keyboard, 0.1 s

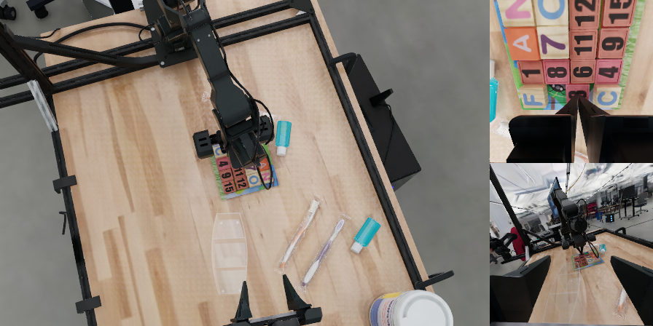R 41 971 51, -18 1 98, 95 28 17, 80. L -27 1136 397, -1 100 2, -96 0 -27, 0. Camera 1156, 0 96 30, 100 0 0

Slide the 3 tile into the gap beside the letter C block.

L> a2 s1
